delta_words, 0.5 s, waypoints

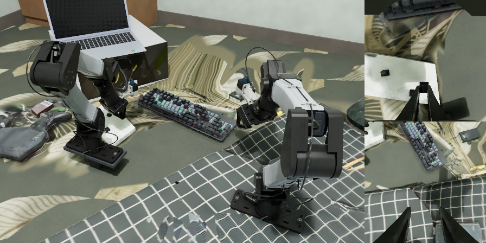R 203 615 774, -24 84 48, 89 0 45, 55. L -238 739 967, 21 95 22, 72 0 -69, 16. Camera 822, 0 62 78, 100 0 0

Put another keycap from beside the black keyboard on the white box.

R tipaway 0 open 1 L left 91 up 3 away 45 tipaway 1 cw 3 tipright 1 close 15
